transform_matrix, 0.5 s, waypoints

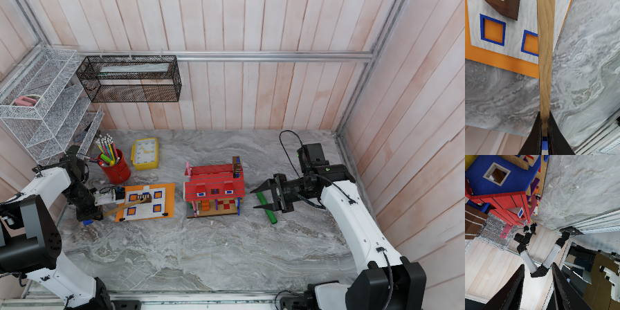R 237 -136 245, 8 84 -53, -89 -17 -42, 38. L 277 385 72, -3 -7 -100, -91 -40 5, 9. Camera -124 -62 877, 64 -1 -77, -1 -100 0
right matrix: 0.443 -0.892 0.085 0.237 -0.512 -0.175 0.841 -0.136 -0.736 -0.416 -0.535 0.245; gripper: 0.038
left matrix: 0.404 -0.914 -0.028 0.277 -0.913 -0.402 -0.068 0.385 0.051 0.053 -0.997 0.072; gripper: 0.009

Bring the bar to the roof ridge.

right matrix: 0.695 -0.599 0.398 0.181 -0.670 -0.341 0.659 -0.125 -0.259 -0.725 -0.638 0.229; gripper: 0.037
left matrix: 0.172 -0.979 0.105 0.255 -0.951 -0.193 -0.240 0.238 0.255 -0.059 -0.965 0.159; gripper: 0.000
